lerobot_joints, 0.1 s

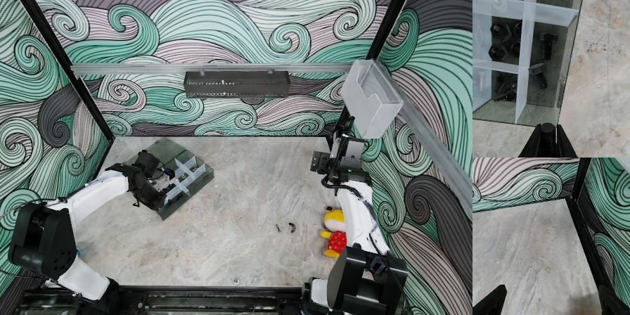R joints -14 78 66 -27 -3 -2, 400 -400 245, 76 -15 -64, -20 -98 0, 92. L joints -15 94 66 -52 3 17, 314 211 99, 16 -11 -98, -54 -84 0, 15. Camera -109 -85 866, 64 1 -76, 1 -100 -1
{"right_j1.pos": -14.4, "right_j2.pos": 78.3, "right_j3.pos": 65.8, "right_j4.pos": -26.7, "right_j5.pos": -2.5, "right_j6.pos": -1.8, "right_grip.pos": 100, "left_j1.pos": -15.1, "left_j2.pos": 94.0, "left_j3.pos": 66.2, "left_j4.pos": -51.8, "left_j5.pos": 3.0, "left_j6.pos": 16.8, "left_grip.pos": 17}

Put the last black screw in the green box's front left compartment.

{"right_j1.pos": -14.4, "right_j2.pos": 78.3, "right_j3.pos": 65.8, "right_j4.pos": -26.7, "right_j5.pos": -2.5, "right_j6.pos": -1.8, "right_grip.pos": 100, "left_j1.pos": -13.1, "left_j2.pos": 92.7, "left_j3.pos": 64.4, "left_j4.pos": -46.2, "left_j5.pos": 6.4, "left_j6.pos": 22.3, "left_grip.pos": 0}
